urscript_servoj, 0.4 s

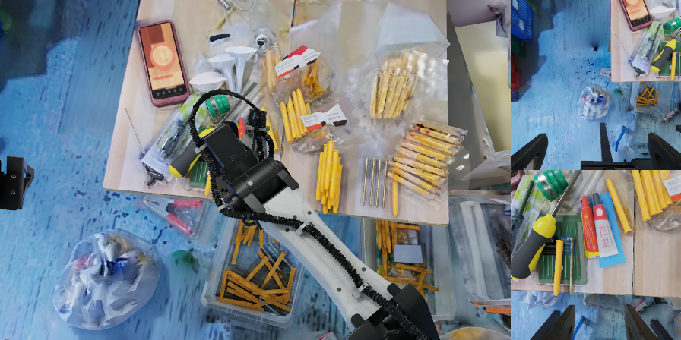R joints 46 122 107 -55 14 42, 374 16 109, 40 7 -91, 4 -100 -7, 45. L joints 13 78 98 -85 5 11, 275 357 296, 45 1 -89, 2 -100 0, 94. Camera 106 -33 975, 31 4 -95, 13 -99 0
servoj([0.8000, 2.1353, 1.8762, -0.9640, 0.2374, 0.7317]) # right
rq_move(133) # right
servoj([0.2288, 1.3593, 1.7141, -1.4749, 0.0923, 0.1836]) # left
rq_move(0) # left

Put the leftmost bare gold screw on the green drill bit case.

servoj([0.8008, 2.1313, 1.8799, -0.9646, 0.2612, 0.7293]) # right
rq_move(132) # right
